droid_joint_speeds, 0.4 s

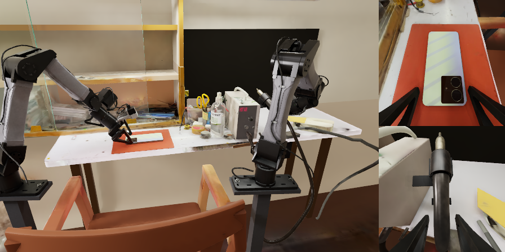R joints -44 99 61 -18 -50 -48, 375 -577 114, 79 31 -53, 35 -94 -3, 50. L joints -33 112 62 -7 30 37, 329 94 23, 13 -67 -73, -98 -19 0, 92. Camera -628 -134 475, 92 -3 -39, -4 -100 0

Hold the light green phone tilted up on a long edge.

[0.00, 0.00, 0.00, 0.00, 0.00, 0.00, 0.45, 0.00, 0.00, 0.00, 0.00, 0.00, 0.00, 0.00]
